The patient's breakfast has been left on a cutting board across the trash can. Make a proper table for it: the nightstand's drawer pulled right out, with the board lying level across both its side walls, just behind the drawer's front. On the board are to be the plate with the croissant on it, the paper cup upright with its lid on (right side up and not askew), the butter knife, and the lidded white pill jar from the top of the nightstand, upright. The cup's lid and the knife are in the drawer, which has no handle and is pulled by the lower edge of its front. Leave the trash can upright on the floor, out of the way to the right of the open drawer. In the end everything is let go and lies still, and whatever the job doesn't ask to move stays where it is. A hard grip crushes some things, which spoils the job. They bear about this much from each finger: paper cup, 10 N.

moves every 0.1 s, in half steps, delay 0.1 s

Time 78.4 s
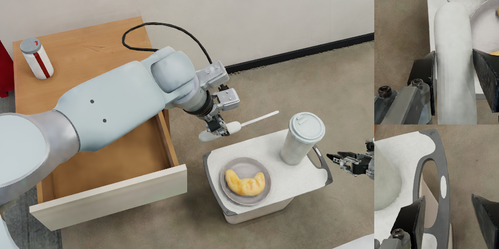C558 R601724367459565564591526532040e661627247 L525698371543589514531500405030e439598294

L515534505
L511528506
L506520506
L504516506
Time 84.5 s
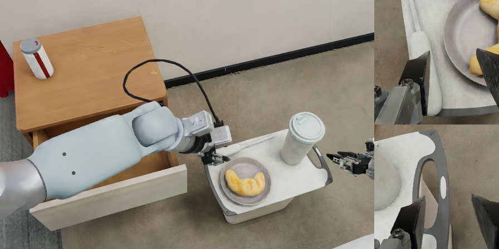C558 R601724367459565564591526532040e661627247 L527709359559578523516517403038e420615285

L498452429523522483500
L495452430523522483500
L491460435524520485500
L490466439526518486500e451518436
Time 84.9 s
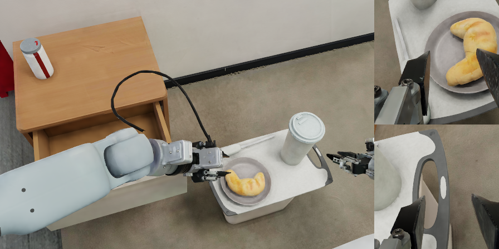C558 R601724367459565564591526532040e661627247 L526699346572565526504533406038e407615272

L489484447527514490500e456524438
L486498455528508493500
L486514463533504497500
L482528466534500499500
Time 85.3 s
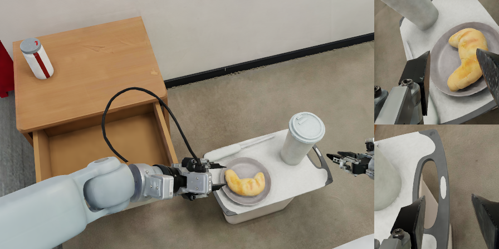C558 R601724367459565564591526532040e661627247 L522696338577554534499554416038e399619260

L483532464532500501500
L480532465532500501500
L479532469532500501500
L479534469532500501500
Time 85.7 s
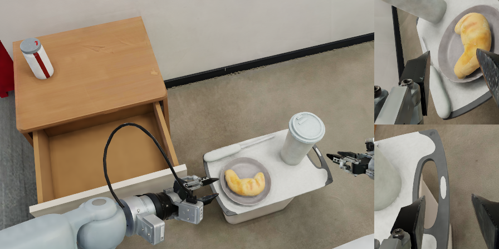C558 R601724367459565564591526532040e661627247 L518701333577543547498575434038e394624251

L478532471534498501500e488544457
L476534472532498501500e491546459
L478534473532498501500
L474538478533496503500
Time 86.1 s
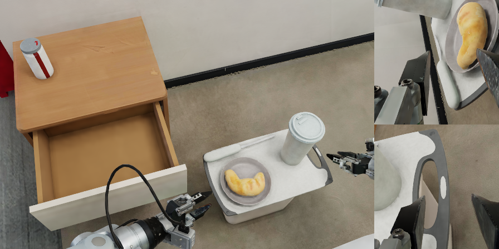C558 R601724367459565564591526532040e661627247 L514706328577530557498590456038e393633244

L482546485529492502500
L487550495527488503500
L499558510524482504500
L507562522520476503500
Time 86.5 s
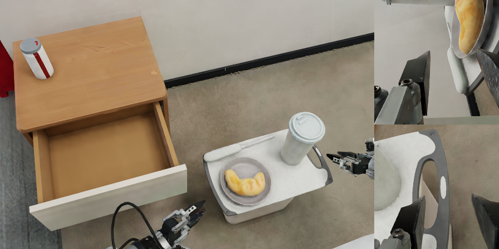C558 R601724367459565564591526532040e661627247 L510714326571516568499598478038e395643243

L515560524518476502500
L513552524515478501500e542586508
L509544522510482501500e538574501
L504526514506490500500
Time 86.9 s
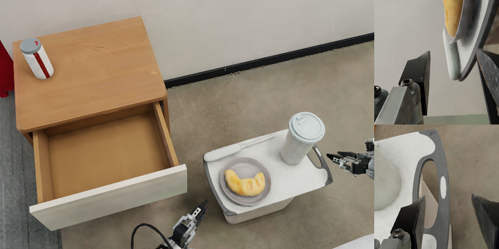C558 R601724367459565564591526532040e661627247 L513724332559508580500600490038e402658247

L504520512506492500500
L503520516508490503500
L506522513506490502500
L502518511504492501500
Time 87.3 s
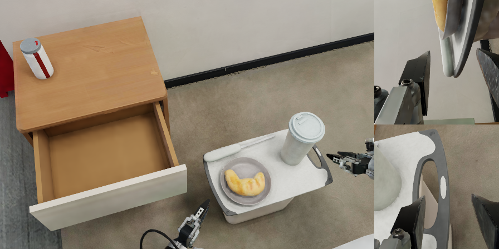C558 R601724367459565564591526532040e661627247 L514728334553504584500600495038e407666248

L501516509504494501500
L499510508504494501500e512524485
L501512509502494501500e513528481
L499514510503494499500
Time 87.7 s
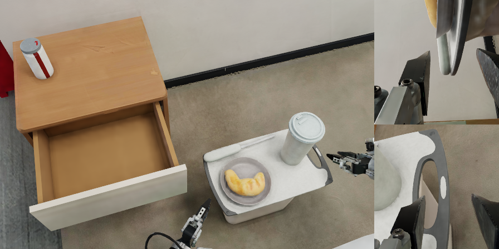C558 R601724367459565564591526532040e661627247 L515731336550502587500600498038e410671247

L501512509504494501500
L500508506
hold
L497500503
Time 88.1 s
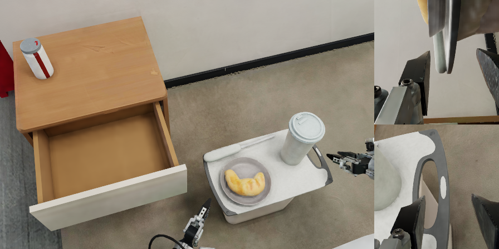C558 R601724367459565564591526532040e661627247 L515732337547501588500600499038e412674246

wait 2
R497506503500502500500 L502500507
R494510506 L506500513
R487516512 L512500521
R485522518 L511500527
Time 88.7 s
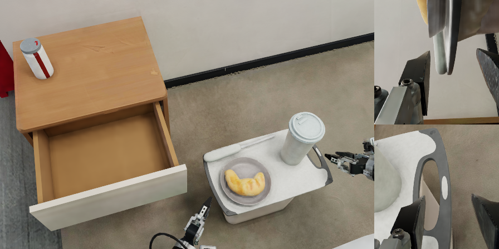C558 R599726368460565565591526531040e661627250 L516733338547500588500600500038e413675246

R484526520 L513500530e515514501
R488526517 L513500528e514516496
R495518513 L508500520
R498514512 L508500513
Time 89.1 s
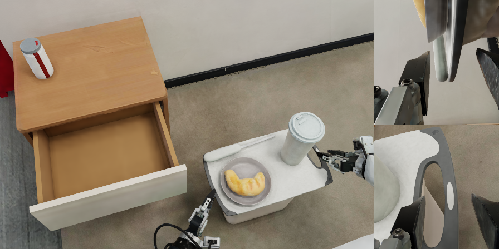C558 R596730371459565565591526532040e661626259 L519732344547500588500600500038e415677248

R498512512 L506502513
R496512511 L506500513
R500508506 L503500510
R500506506 L502500507e504510489
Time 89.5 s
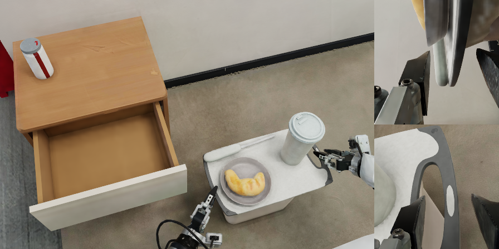C558 R595732373459565565591526532040e661625264 L520732346547500588500600500038e417678248

R499508510 L502502507e505512487
R497508509 L499502504
R500506506
R501506504
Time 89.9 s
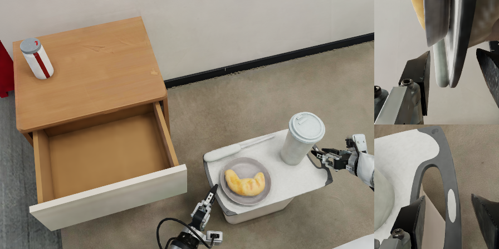C558 R594734375459565565591526532040e660625267 L520732347547500588500600500038e417679247

R502502505500502500460 L502502501500500500463
R503500503500502500460 L502502501500500500463
R501500503500500500473 L502500501500500500475
R499500502502500501488 L500498500500500500494
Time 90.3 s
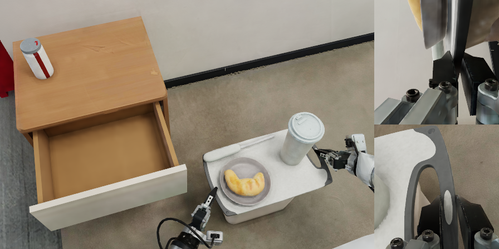C558 R594734375460565565592526531013e660624269 L520733347547501588500600500007e417679247

R501500503502500501488 L500498500500500500495
R502500501500500500488 L500498500501500498495
hold
hold
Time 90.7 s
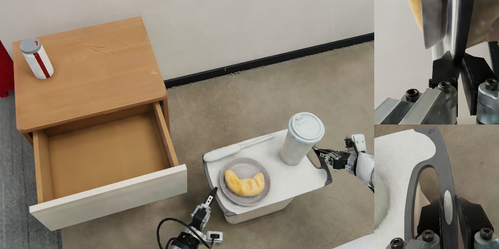C558 R594734375460565565591526531013e660624269 L520733347547500588500600500007e417679247

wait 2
R502496501 L500496500
R502494501 L500494500
R500486500 L499486502
R499480502 L499478502
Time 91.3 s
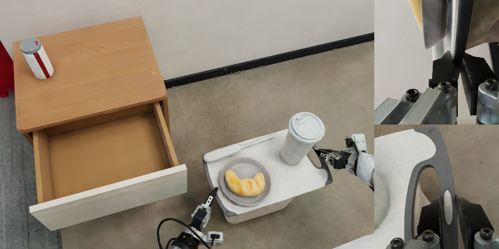C558 R594734375460565565591526531013e660625267 L521732346547500588500600499007e417679247

R499468504 L499466502
R499458502 L499456502e483492483
R499444502 L499442502e480488478
R499434502 L497434501
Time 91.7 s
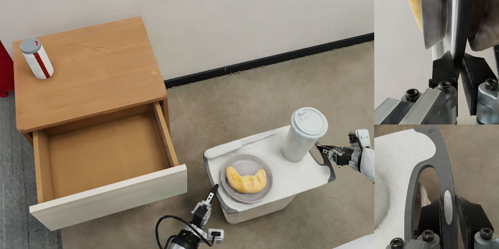C558 R594726375460565564592526531013e661627259 L521724346547501588500600499007e414676245

R497422503 L497420503
R496412505 L496412505
R490408509 L491406507e471476479
R484408509 L484406509e472476471
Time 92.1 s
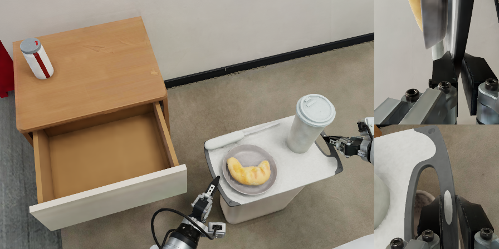C558 R594713375460566564592526531013e661629251 L520711347547501588500600499007e409672244

R472410513 L473410511
R466414518 L467414516
R456422523 L457420521
R447426524 L449426524e469464468
